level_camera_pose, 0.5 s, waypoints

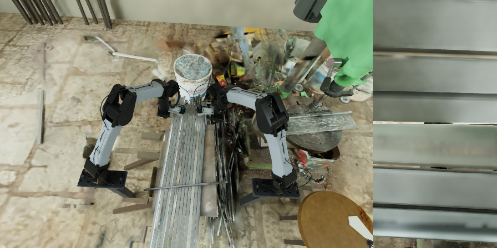R 175 866 544, -16 99 -1, 6 2 100, 39. L -101 864 562, -1 100 -2, -6 -2 -100, 8. Camera 850, 2 86 51, 100 -2 0
R544716386484599499506502600039 L475716390499600498494498400008

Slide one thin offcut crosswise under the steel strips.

R544716386484599499506502600000 L475716390498600498494498400000
